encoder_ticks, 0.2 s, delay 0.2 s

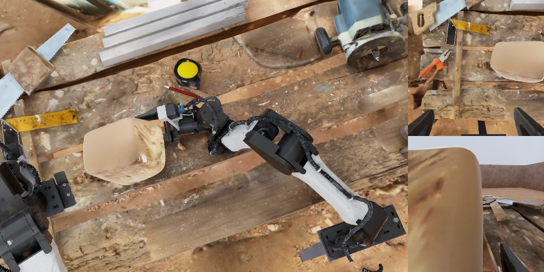R joints 35 154 88 77 -45 8, 422 134 70, 15 98 14, 99 -16 0, 56. L joints 14 77 99 -83 7 11, 280 358 312, 49 0 -87, 1 -100 1, 94. Camera -12 115 1299, 28 -10 -95, -33 -94 0
2449,3803,3051,2926,1533,2134,56,2205,2930,3178,1100,2124,2174,94

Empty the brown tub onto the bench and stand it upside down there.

2423,3692,2966,2681,1491,1994,56,2205,2930,3178,1100,2124,2174,94
